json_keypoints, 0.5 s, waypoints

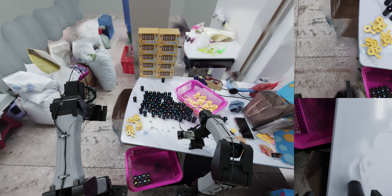R 251 -223 82, -2 29 -96, 100 -1 -2, 63. L 276 276 318, 50 1 -87, 0 -100 0, 92. Camera -96 19 846, 68 2 -74, 3 -100 0
{"right": {"points": [253.4, -257.3, 196.7, 209.3, -222.8, 82.6, 292.8, -223.4, 80.7]}, "left": {"points": [215.9, 275.6, 421.6, 275.9, 220.1, 317.3, 275.6, 332.3, 317.8]}}

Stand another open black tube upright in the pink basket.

{"right": {"points": [268.2, -304.1, 181.4, 229.6, -261.4, 68.0, 313.2, -272.5, 66.7]}, "left": {"points": [215.9, 275.6, 421.7, 276.0, 220.1, 317.5, 275.7, 332.3, 318.0]}}
